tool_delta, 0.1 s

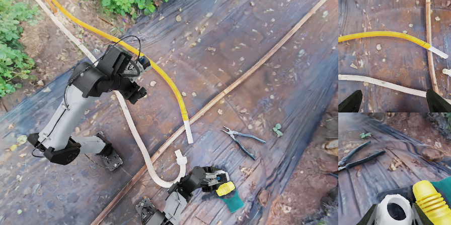R 226 936 -14, 88 44 16, 18 0 -98, 49. L -121 692 313, 36 88 30, 64 0 -77, 91. Camera 1002, 0 96 29, 100 0 0

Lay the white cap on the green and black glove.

R490495505503498496486 L500500500500500500501
